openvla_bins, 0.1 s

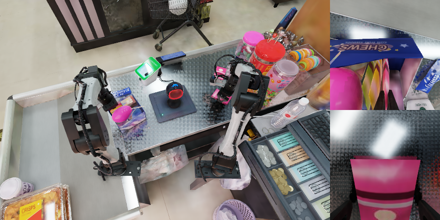R 344 -83 1006, -6 47 88, 59 -69 41, 83. L -260 -16 864, 12 39 91, -56 -73 39, 4. Camera 845, 0 -50 -87

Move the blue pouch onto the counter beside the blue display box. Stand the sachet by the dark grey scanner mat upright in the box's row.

128 128 128 128 128 128 215 128 128 128 128 128 128 9
